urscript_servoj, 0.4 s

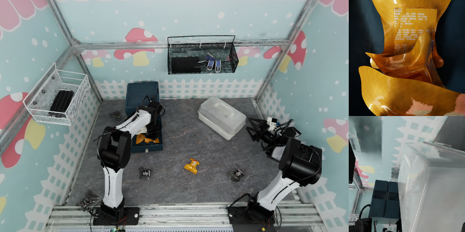R joints -31 106 41 53 -66 68, 413 -373 143, 81 58 -9, 4 -21 -98, 90. L joints -22 119 95 -60 -1 -107, 395 157 57, 10 -3 -99, 99 -6 10, 30. Camera -119 45 883, 63 0 -78, -1 -100 0
servoj([-0.5378, 1.8421, 0.7097, 0.9326, -1.1569, 1.1923]) # right
rq_move(6) # right
servoj([-0.3765, 2.0747, 1.6495, -1.0393, -0.0122, -1.8620]) # left
rq_move(172) # left

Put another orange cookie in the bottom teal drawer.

rq_move(115) # left
